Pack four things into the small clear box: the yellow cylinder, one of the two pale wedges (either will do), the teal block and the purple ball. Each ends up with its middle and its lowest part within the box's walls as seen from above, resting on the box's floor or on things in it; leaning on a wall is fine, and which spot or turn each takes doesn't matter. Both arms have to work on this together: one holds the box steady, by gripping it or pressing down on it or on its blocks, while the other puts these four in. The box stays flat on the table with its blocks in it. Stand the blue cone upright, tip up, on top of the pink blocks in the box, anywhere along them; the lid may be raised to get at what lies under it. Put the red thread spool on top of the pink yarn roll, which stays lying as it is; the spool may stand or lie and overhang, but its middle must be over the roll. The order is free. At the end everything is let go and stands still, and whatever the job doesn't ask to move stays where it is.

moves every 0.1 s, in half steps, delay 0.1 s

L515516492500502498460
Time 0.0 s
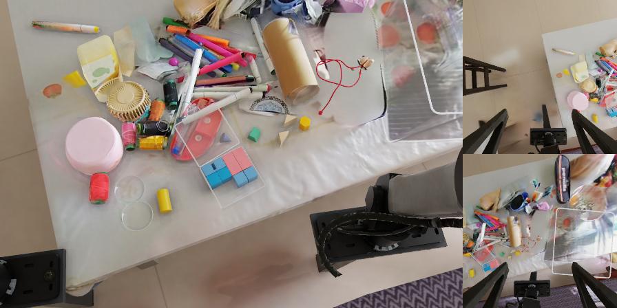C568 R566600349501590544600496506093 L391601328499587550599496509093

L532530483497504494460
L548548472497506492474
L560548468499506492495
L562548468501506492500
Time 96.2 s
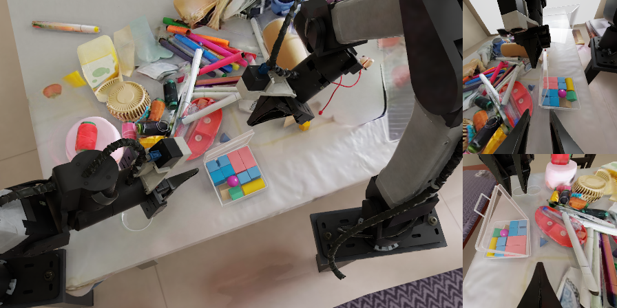C568 R515666326427562472470508595000 L488660304579540547546513412030

R468494505493504509500
R470498503493502507500
R472498500493502507500
R472498500493502507500
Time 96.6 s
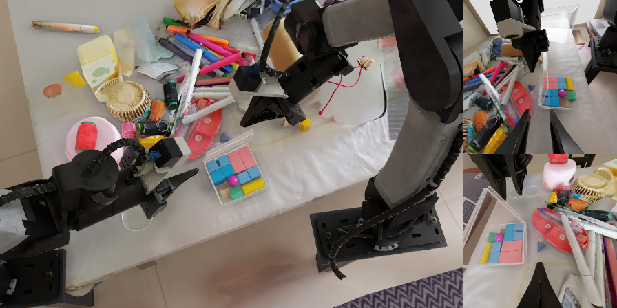C568 R512667327426561471471510595000 L488660304579540547546513412030

R474496500495502509500
R480492501495502509500
R484490500495502509500
R488488498495502507500
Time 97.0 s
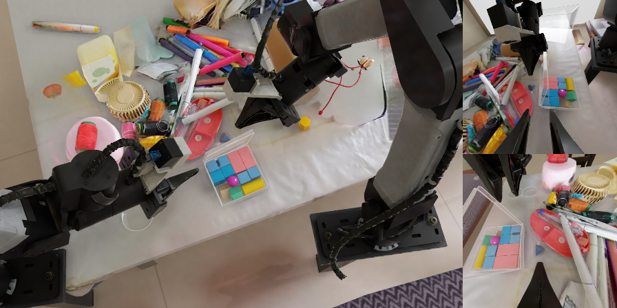C568 R510669327426561471471510595000 L488660304579540547546513412030

R488490498495502507500
R488488498495502507500
R488488498495500507500
R490490498497500507500
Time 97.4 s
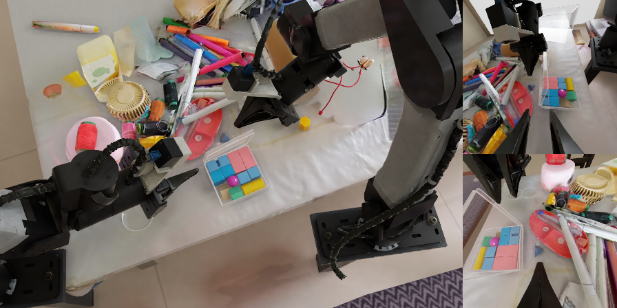C568 R510668327426560471471511595000 L488660304579540547546513412030

R494492499
R496494501
hold
hold
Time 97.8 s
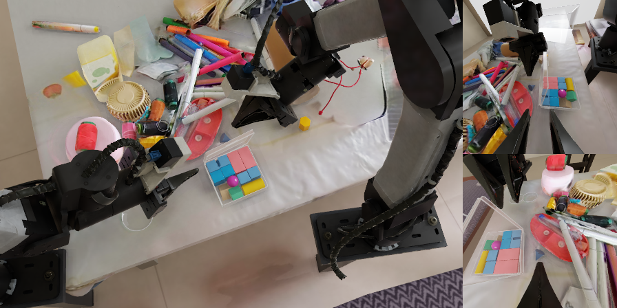C568 R509667326424558470471512595000 L488660304579540547546513412030

hold
hold
R500500502502500500527
R500500502502500500527
R500500502502500500518
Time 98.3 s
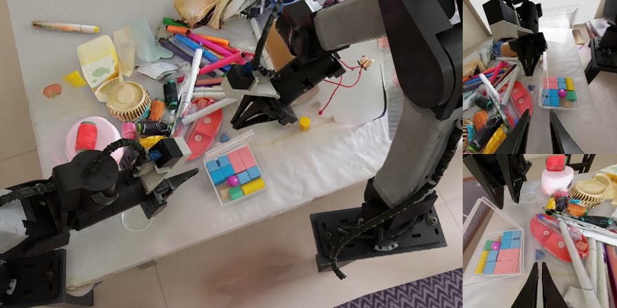C568 R509667326424558470471512595017 L488660304579540547546513412030

hold
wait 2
R489510496
R480518491502502500500
R476524488
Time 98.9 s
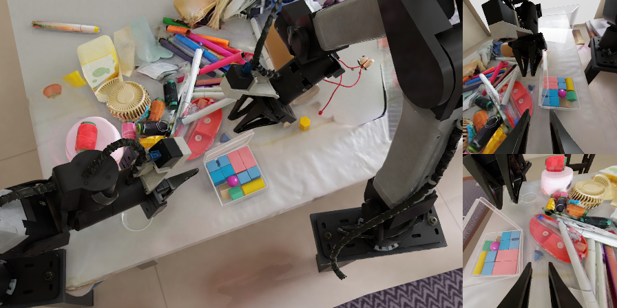C568 R508668326424558470471511595026 L488660304579540547546513412030

R485520492
R488518502
R490518504
R491522497
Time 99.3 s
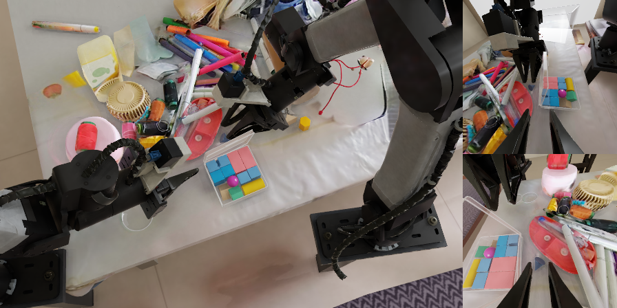C568 R505670325424558471471510595026 L488660304579540547546513412030

R491524495
R493526495
R493526495
R495524497
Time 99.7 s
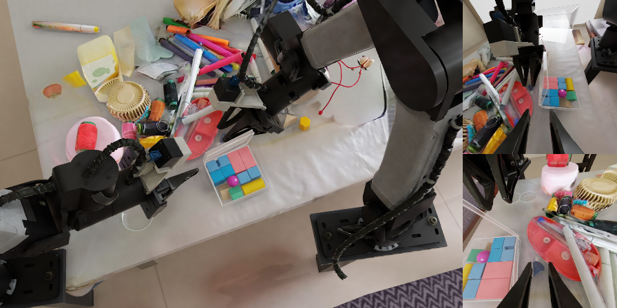C568 R503672324423557471471510595026 L488660304579540547546513412030

R498518498
R500514500
R504512497
R503512495
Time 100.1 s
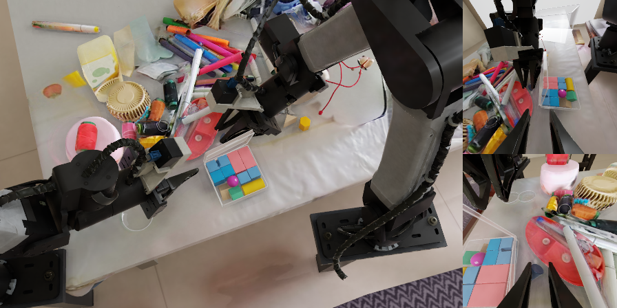C568 R502673324423557472472509596026 L488660304579540547546513412030

R505512495
R504510497
R504508499
R502504500
